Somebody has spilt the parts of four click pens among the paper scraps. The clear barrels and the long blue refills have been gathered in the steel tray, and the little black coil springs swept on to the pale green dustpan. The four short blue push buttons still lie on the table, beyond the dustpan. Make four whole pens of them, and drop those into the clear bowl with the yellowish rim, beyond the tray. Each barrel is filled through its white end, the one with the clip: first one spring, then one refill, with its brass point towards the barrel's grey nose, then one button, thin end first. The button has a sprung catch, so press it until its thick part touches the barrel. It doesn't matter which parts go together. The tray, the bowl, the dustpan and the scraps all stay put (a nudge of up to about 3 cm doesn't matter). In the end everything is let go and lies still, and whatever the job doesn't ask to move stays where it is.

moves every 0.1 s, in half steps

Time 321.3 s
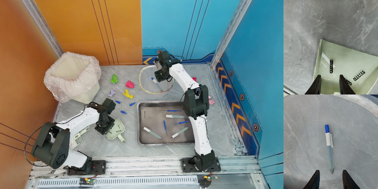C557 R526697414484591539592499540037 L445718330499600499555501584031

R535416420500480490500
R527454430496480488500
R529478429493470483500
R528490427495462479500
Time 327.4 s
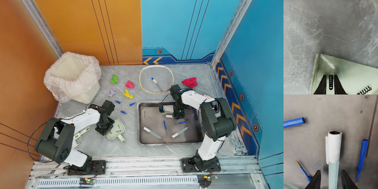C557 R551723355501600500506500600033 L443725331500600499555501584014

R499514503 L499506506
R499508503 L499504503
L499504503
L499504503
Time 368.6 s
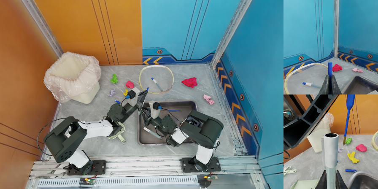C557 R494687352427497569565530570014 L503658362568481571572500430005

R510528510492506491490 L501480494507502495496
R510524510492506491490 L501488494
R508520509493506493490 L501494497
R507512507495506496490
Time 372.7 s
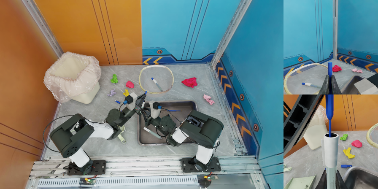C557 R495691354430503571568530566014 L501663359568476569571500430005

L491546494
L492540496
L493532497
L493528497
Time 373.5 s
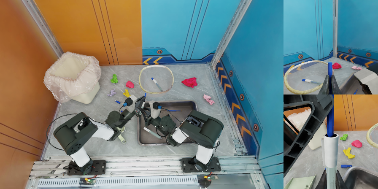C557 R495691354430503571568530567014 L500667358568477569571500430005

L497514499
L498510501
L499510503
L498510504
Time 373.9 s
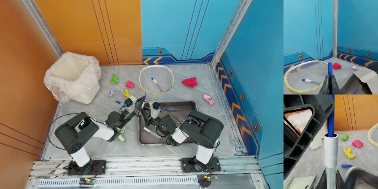C557 R495691354429503571568530567014 L500667358568476569571500430005

L499508503
L499506503
hold
L499504503
hold
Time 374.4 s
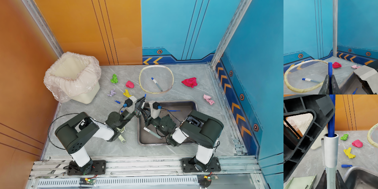C557 R495691354429503571568530567014 L500668358568477569571500430005

L501502502498500501526
L501502502498500501526
L500500500500500500519
L503494498
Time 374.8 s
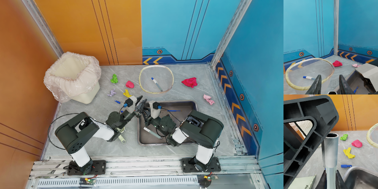C557 R495691354430503571568530566014 L500669359568479570572500431030

L502492496
L502492496
L501492497
L501492497
R493486525508492497490 L493476490
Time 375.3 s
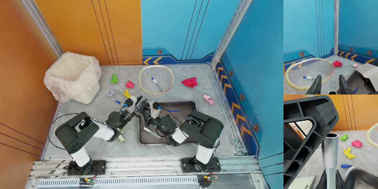C557 R495691354430502571568530567014 L500669359568479570572500431030

R486470551515486494490 L484460484
R481464564519482492490 L479448480
R482472566520476486490 L486472497496500512500
R484488557519468478490 L496514522489500527500
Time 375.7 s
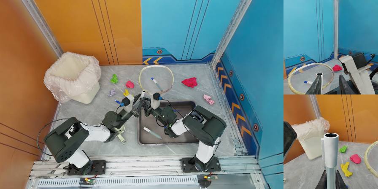C557 R495680366428492569566523572014 L498662357568477570572501431030

R486504551515470475490 L503548537485498535500
R495514552515468473490 L507562549483498539500
R501524550514466471490 L507562549483500539500
R506532547510468472490 L505558545485502535500
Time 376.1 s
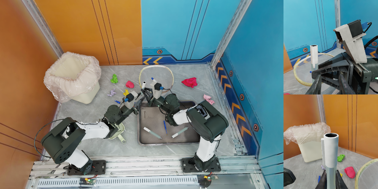C557 R497674378421489560560509580014 L498669363569494572573509432030

R517532546510468472490 L502568545482502537500
R524534542510466472490 L501576543480504538500
R531538542508468473490 L498570540481504535500
R542544539505468475490 L493570539479504534500
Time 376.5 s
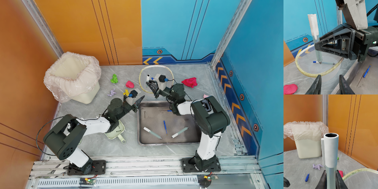C557 R504671388415491552552495585014 L497678370568512572571515431030

R546548531503466476490 L491572536478506535500
R547550526501466477490 L488568532478506532500
R556552522498468480490 L484568530477506533500
R560556517496468481490 L479570526474508533500
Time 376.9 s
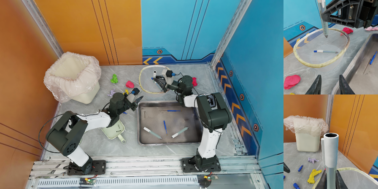C557 R515671395410494542543484589014 L495688375566529569567519428030

R560558512494468485490 L477568523474508530500
R536556502491474487490 L468576520468510532500
R512552492487480492490 L461584517463512535500
R495546486484484494490 L452586511458514534500
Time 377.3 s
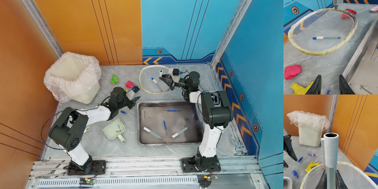C557 R523673397407497536535479591014 L489697380562548563562519424030

R490542490485488496490 L446586503455516533500
R494542495485492496490 L460568488463514523500
R493540497485494496490 L464560479462514519500
R494538499486494497490 L465552473463514516500
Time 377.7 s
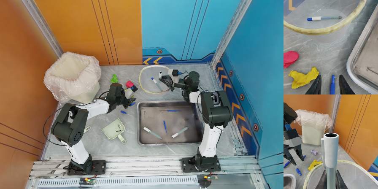C557 R522675396406499533532481593014 L483706381557565550556514419030

R494528499489496498490 L464544479464514515500
R497514499493498500490 L468544481468510510500
L477542477473510507500
R500496500 L486540476476508504500
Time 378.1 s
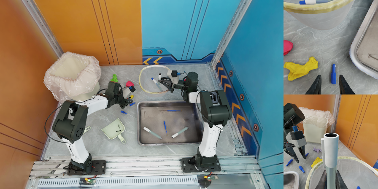C557 R522679396405501531531485594014 L478712379555573540553507415030

R500496500 L490532482482506502500
R500496500 L492522488486504500500
R500496500 L490518492487504499500
R500496500 L491518494487504499500
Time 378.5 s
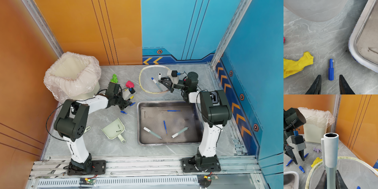C557 R522679396405501531531485594014 L476715378554576536551504414030

L491518494487504499500
R500496500 L495514493489502498500
L497510492491502497500
L498504494492502498500
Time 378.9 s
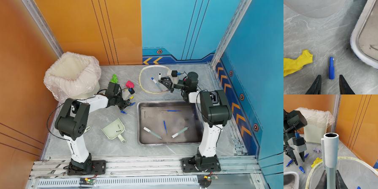C557 R522678396405501531531486594014 L476717378554577534551503414030

L498504494492502498500
L498504494492502498500
L497504495493500497500
L498504497493500497500
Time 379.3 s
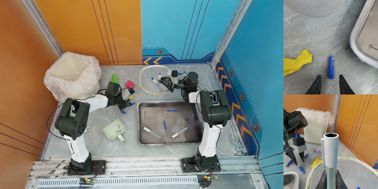C557 R522678396405501531531485594014 L475717378554577533550501414030

L499504496
L501502497
hold
hold
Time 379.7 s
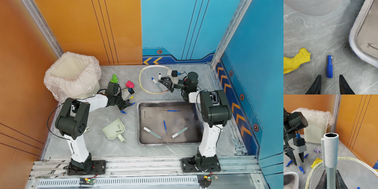C557 R522678396405501531531485594014 L475717377555578531550499413030

hold
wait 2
L506506505500500500495
L511514509500500500495
L510520508
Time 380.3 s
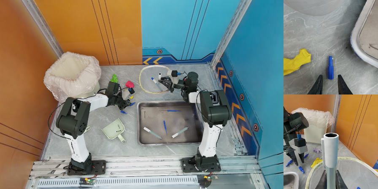C557 R522678396405501531531485594014 L476719378555578530550498413025

L508522504
L508518504
L508516504
L508518502
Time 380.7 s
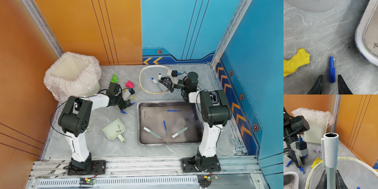C557 R522678396405501531531485594014 L476721379555578530550498413025

L506522498
L507520495
L505518494
L504514492
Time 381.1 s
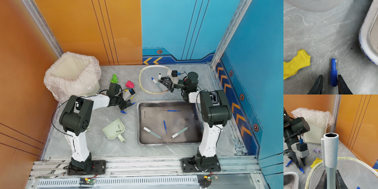C557 R522678396405501532531485594014 L476723380555578531550499413025

L503512491
L505512489
L504512488
L503510491
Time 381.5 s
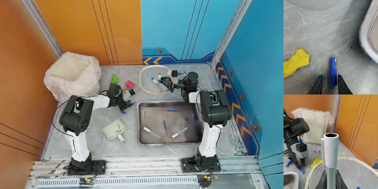C557 R522678396405501532531485594014 L476724379555578531550499413025

L501506497
hold
hold
hold
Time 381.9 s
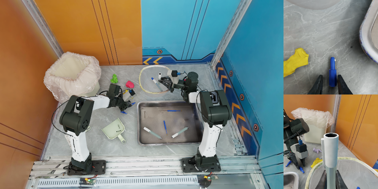C557 R522678396405501532531485594014 L476724379555577531550499414025

hold
hold
hold
L499502498501500502475
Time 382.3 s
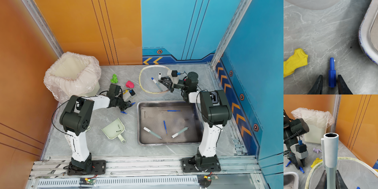C557 R522678396405501532531485594014 L476724379555577531550499413018

L499500498501500502475
L499500498501500502490
L499500498498500501491
L499500498498500501491
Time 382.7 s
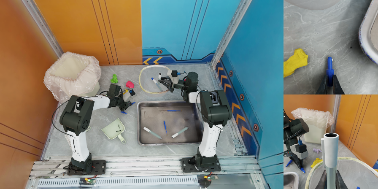C557 R522678396405501532531485594014 L476724379555577531550499413010

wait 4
L502472499497498499491
L506442501496496498491
L517416503491488494491
L528390510489480488491
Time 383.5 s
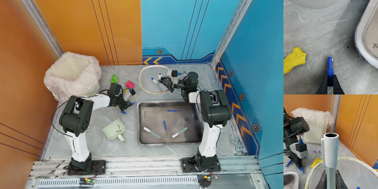C557 R522678396405501532531485594014 L477721378554579528552495415010

L536380517490476482491
L538380513485472481491
L535386505479468480491
L529404500480472482491
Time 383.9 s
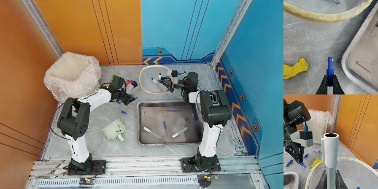C557 R522678396405501532531485594014 L484707379556578528562484423010

L529400492478470481491
L530394487475468481491
L526404492481472484491
L526398485480470482491
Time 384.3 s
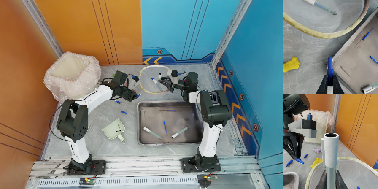C557 R522678396405501532531485594014 L488697378556578526570471435010

L524398479476468483491
L527394472469464483491
L529388468468462481491
L523394460464460483491
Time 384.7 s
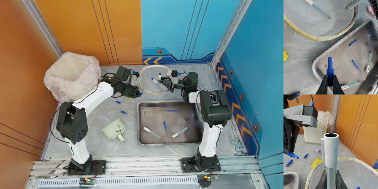C557 R522678396405501532531485594014 L493687374557579522577457453010

L517404454463460484491
R481492484515494497490 L512412450460460488491
R464486469530490494490 L511418449460460491491
R447486451543486492490 L509424446461460493491
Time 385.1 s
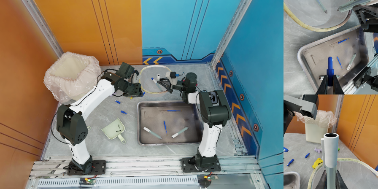C557 R518679393404501529528481594014 L497678367556581516582448477010

R441484443553484493490 L506430445459460494491
R444494439556484493490 L502438443461460496491
R445502438556484493490 L499440445462460497491
R462502456545488495490 L496452459472470498491
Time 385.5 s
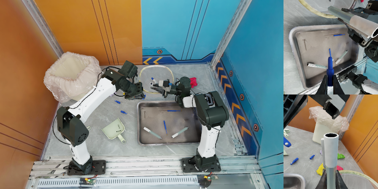C557 R508680383402500518517460590014 L499672360554584509584446503010

R467508455544488497490 L494456460474472498491
R466514451544488497490 L494458460473472499491
R466522448540488494490 L496458462476474500491
R466528448535488495490 L498460462478476500491
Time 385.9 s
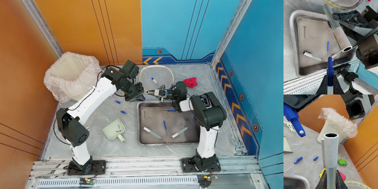C557 R503683375401500511510445583014 L499669354551586504584449520010

R475526457529490497490 L496470466478476500491
R483526465525492497490 L494474470480478502491
R485524471520494498490 L496474476484482501491
R488522479516494499490 L498474482488486501491
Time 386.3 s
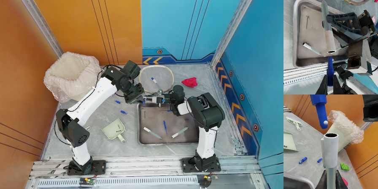C557 R499686369400500507505436577014 L499667350550587501582453532011

R493518490512496499490 L497486485484484501491
R496516498507498500490 L497498485479480505491
R500516500 L498500489481484504491
R500518500 L501506497487488502491
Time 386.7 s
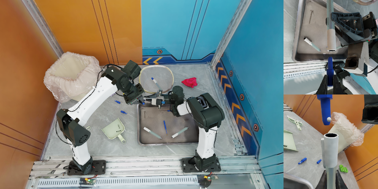C557 R499685368400500506504433574014 L499667349548588498580458542011

R498518501 L501506504493494500491
R498520501 L501506509
R500518500 L501510512
R500514500 L502510511
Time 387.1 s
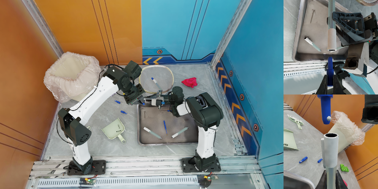C557 R499687368400500506504433574014 L499668349547588497580459544011

R500506500 L503506508
L502502506
L502502506
L501502504
L501502504
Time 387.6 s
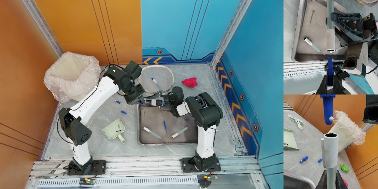C557 R499688368400500506504433574014 L499668349547588497580459544011

L501502504
hold
hold
hold
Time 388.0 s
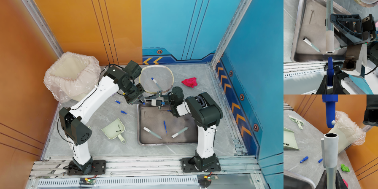C557 R499688368400500505504433574014 L499669350548588497580458544011

hold
hold
L498504504
L496508508
L496508508
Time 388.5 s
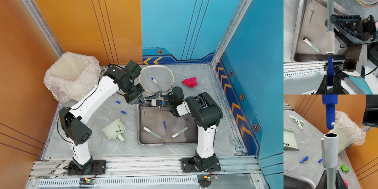C557 R499688368400500505504433574014 L499669351548588496579459545011

L497506507
hold
hold
hold
L502502503
